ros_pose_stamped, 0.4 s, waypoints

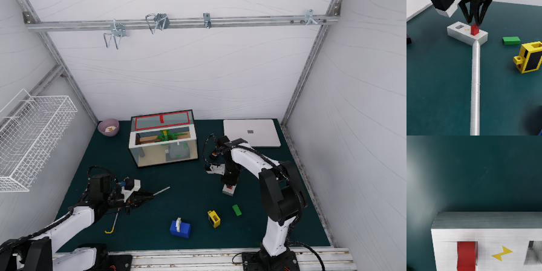R 298 -185 64, -1 -2 -100, 92 -40 0, 26. L 213 145 125, 24 -93 -26, -97 -25 0, 16. Camera -129 -75 856, 67 0 -74, -2 -100 -2
right_pose: {position: {x: 0.2978, y: -0.1852, z: 0.0637}, orientation: {x: 0.837, y: 0.547, z: -0.008, w: 0.004}}
right_gripper: {position: 0.0258}
left_pose: {position: {x: 0.2133, y: 0.1450, z: 0.1245}, orientation: {x: 0.629, y: -0.487, z: 0.478, w: 0.373}}
left_gripper: {position: 0.0159}

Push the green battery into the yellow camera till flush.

right_pose: {position: {x: 0.2672, y: -0.1951, z: 0.0944}, orientation: {x: 0.874, y: 0.483, z: 0.049, w: 0.027}}
right_gripper: {position: 0.0269}
left_pose: {position: {x: 0.2129, y: 0.1448, z: 0.1247}, orientation: {x: 0.626, y: -0.487, z: 0.478, w: 0.376}}
left_gripper: {position: 0.0000}
